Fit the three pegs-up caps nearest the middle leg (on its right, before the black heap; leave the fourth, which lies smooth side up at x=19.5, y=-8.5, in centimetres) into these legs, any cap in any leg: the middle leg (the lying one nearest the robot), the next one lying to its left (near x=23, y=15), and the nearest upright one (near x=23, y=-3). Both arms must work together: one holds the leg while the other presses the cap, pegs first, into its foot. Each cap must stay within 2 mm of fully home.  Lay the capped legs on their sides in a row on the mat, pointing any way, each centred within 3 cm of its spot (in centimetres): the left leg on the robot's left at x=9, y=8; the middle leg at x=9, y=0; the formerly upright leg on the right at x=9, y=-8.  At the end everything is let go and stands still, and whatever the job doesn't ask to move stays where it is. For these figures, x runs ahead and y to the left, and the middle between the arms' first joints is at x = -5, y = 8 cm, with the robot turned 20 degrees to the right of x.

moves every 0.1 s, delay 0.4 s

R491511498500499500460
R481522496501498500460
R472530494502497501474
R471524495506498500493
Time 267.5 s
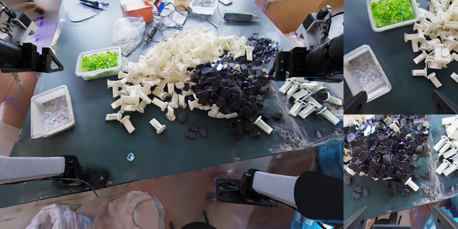C561 R577585325505589545600499492092 L398584340503588548600500494092

R473520498509499500500
R482512502508501500500
R482513503508501500500
R480516503508501500500
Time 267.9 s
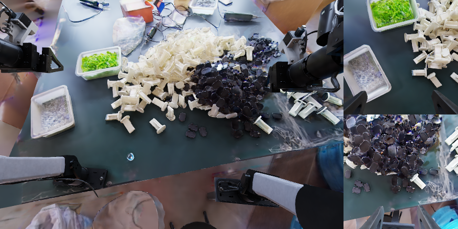C561 R570596322501592540600501497048 L398584340503588548600500494092

R474523499507500501500
R481514501507501501500
R482513503507502501500
R480516503508502501500
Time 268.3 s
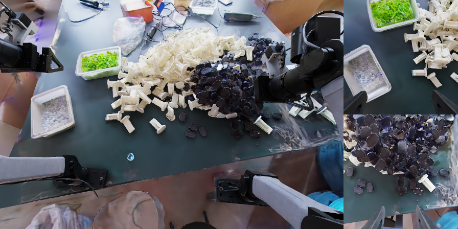C561 R562604321499591542600501501046 L398584340503588548600500494092

R474523500507500501500
R482514501507502501500
R482512504508502502500
R480515505508502502500
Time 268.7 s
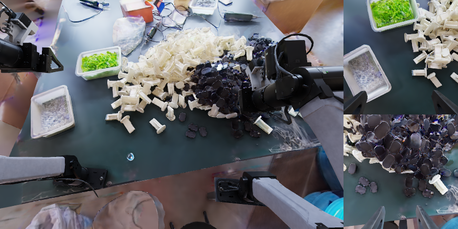C561 R555612319497590543600501505046 L398584340503588548600500494092

R479517502507500502500
R478519502507500502500
R477519503509500503500
R475519503509499503500
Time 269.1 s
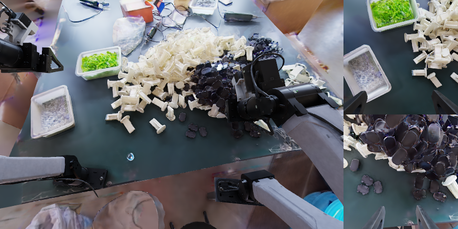C561 R547621317495590544600501508046 L398584340503588548600500494092

R477518504509499504500
R480513507512500506500
R481512508514501507500
R482509508515500508500
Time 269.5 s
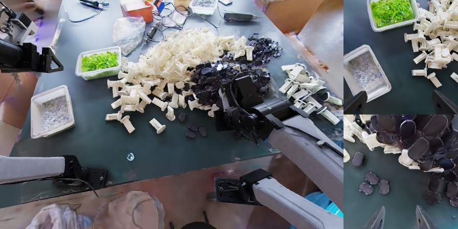C561 R539631314493589544599501514046 L398584340503588548600500494092

R483505509515500508500
R488498511512501507500
R489497511510500506500
R489497510509499505500
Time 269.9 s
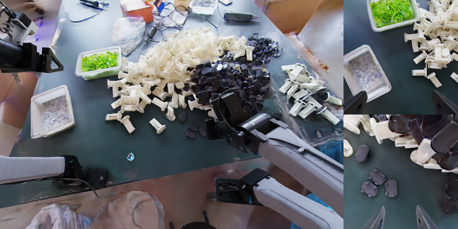C561 R533640312489587548598503518046 L398584340503588548600500494092

R491499507507499504500
R492500505504499502500
R493500506502499501500
R493503504501498500500
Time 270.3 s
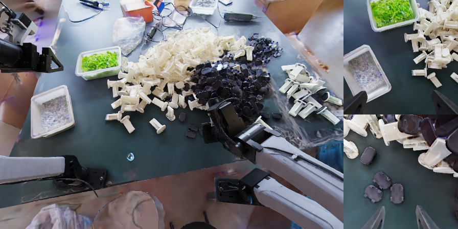C561 R530643313484583554598505520046 L398584340503588548600500494092

R494505503500498499500
R493504503499498499500
R494503503
R495499504
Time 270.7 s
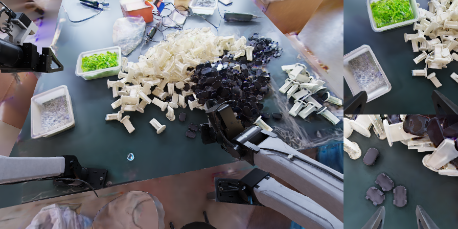C561 R529645313483582555597506522046 L398584340503588548600500494092

R495495505503499501500
R494494505503499502500
R495494505503499502500
R495494505503499501500
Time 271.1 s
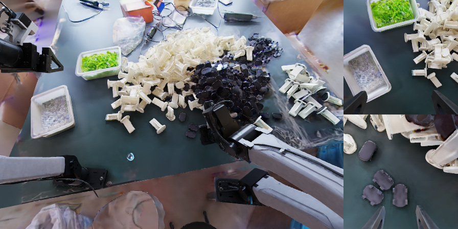C561 R528648313484584551597504523046 L398584340503588548600500494092

R495495504502499501500
R497495504
R498496504
R499496503
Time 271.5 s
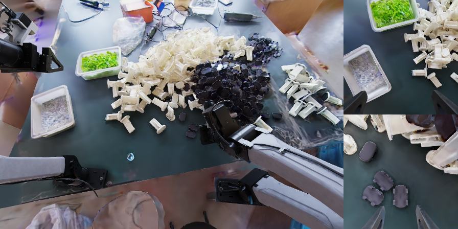C561 R528647313484584552597505523046 L398584340503588548600500494092

R499496503
R499497502
R500498502
hold
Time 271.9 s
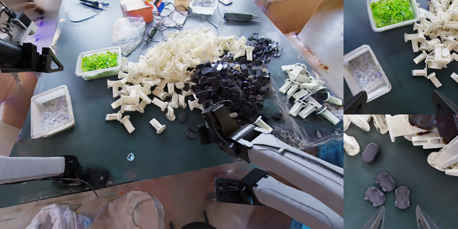C561 R527647313483584552597505524046 L398584340503588548600500494092

hold
hold
hold
R501507499497500498500
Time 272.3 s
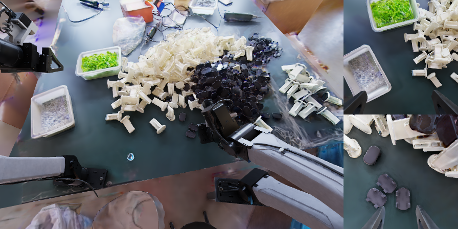C561 R527646314482583553597505524046 L398584340503588548600500494092

R502514498494500496500
R502513498495500497500
R501512498495501497500
R500510499496501498500
R501510499495501498500
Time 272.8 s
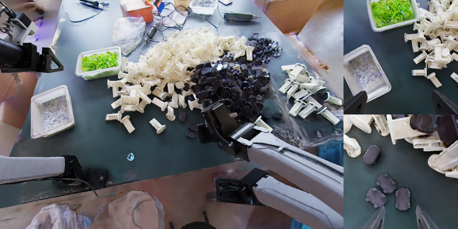C561 R527647314483584551597504524046 L398584340503588548600500494092

R502509500496502498500
R501508500496501498500
R501509499496501498500
R501510498495501497500
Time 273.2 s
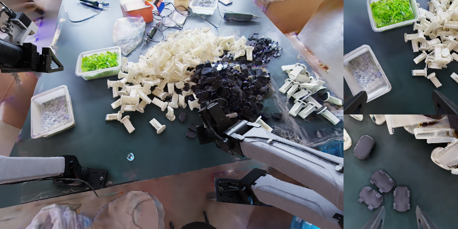C561 R527652313487588546597502524046 L398584340503588548600500494092

R501510498495501497500
R501508498496501498500
R502505498498501499500
R502503498
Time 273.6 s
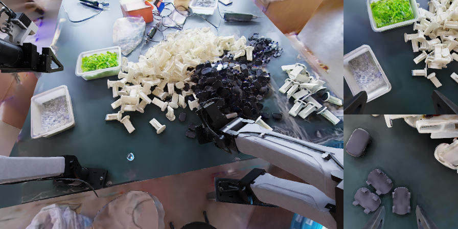C561 R527654313489590543597500524046 L398584340503588548600500494092

R502502498
R503503497
R503503497
R502503497
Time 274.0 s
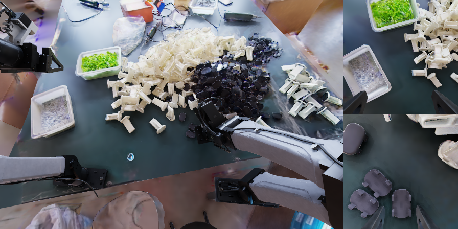C561 R527656314491591540597499524046 L398584340503588548600500494092

R502503497
R502503497
R502503497
R502503497
R502503497
R502503497
R502502497
R502502497
R502502497
R502502497
R502502498
R501501499
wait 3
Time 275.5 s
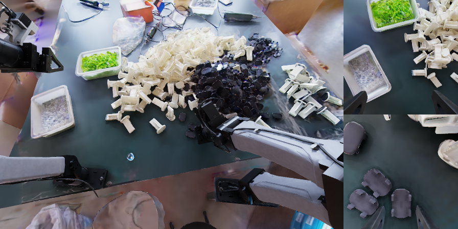C561 R527656313491591540597499524046 L398584340503588548600500494092

R501500499499501500476
R500500499499501500476
R500500499499500500488
hold
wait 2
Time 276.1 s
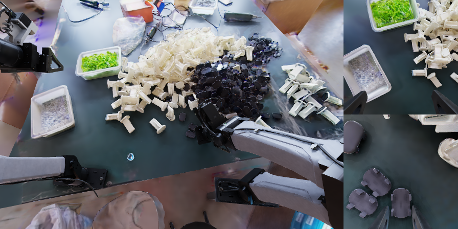C561 R527656313491591540597499524030 L398584340503588548600500494092

R500490499500500500506 L513501494502502496460
R500480498 L525502488503504492460
R498472498501498503500 L537502481506505487470
R495466499502497506500 L545497478509506484489
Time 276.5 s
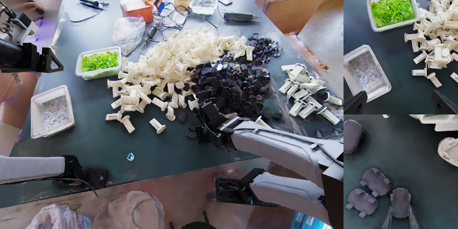C561 R527657313491591540597499524027 L398584340503588548600500494092

R492465500504495509500 L548494479510506481494
R493474500502495507500 L536493488508504485500
R490475498502492510500 L535494490508504484500
R488473499503490513500 L538496489508504483500
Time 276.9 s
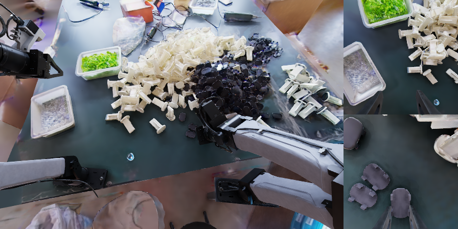C561 R528653312492592538597499523027 L404587336509588547599495490046

R486467499505488516500 L546498483508506481500
R485471501505489513500 L535493487508504484500
R483471499505488513500 L535491489508503484500
R482470499505487515500 L537492489508503483500
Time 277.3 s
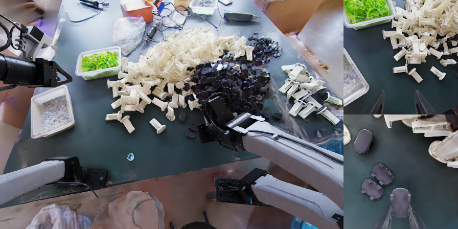C561 R528648311486591539597504524027 L415588330521583552598485485043

R482465500506486517500 L545495483508505481500
R483468501507488514500 L531492489507502485500
R481467500507487515500 L529490492508500484500
R480466498507486516500 L532491493508500484500
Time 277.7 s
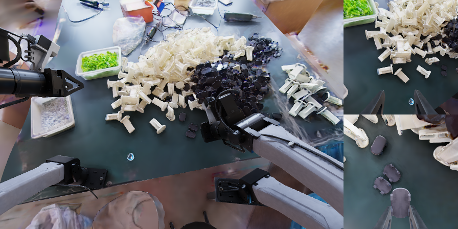C561 R527643310474589539595515529027 L425589324534577554594474478043

R480462499508486518500 L539495487508502482500
R482466500508487515500 L527490493508499485500
R481465499508487516500 L526487497509497484500
R480463497508486517500 L529486497509497482500
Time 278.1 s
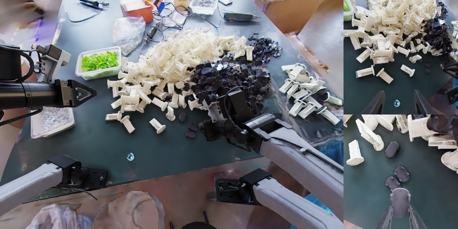C561 R525638310462584538590525535027 L437591318548569554587462470043

R479459497509485518500 L535489492509500481500
R477453496511484521500 L537487491510500478500
R475450495511483523500 L538483493511499474500
R478456495511484520500 L529480498510497477500
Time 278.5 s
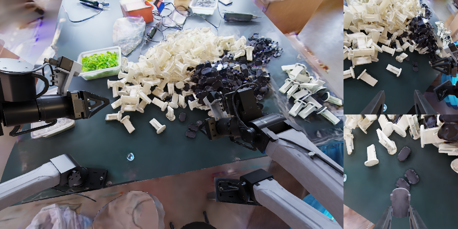C561 R522632309450578536584535541027 L448593312560561552580454463043

R476453494511483522500 L528476500510498474500
R475449493512482524500 L531472498511499471500
R473443493514481527500 L533475494512502468500
R472440494516481528500 L533474492512505467500
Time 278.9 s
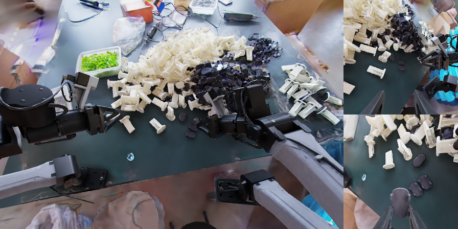C561 R518625308435568534574547548027 L460597304572550549570446453043

R471438494516483529500 L529467496512504464500
R472437494515487529500 L527461495513504462500
R472438492515488530500 L525459493513505462500
R472442489514488529500 L521460493513506463500
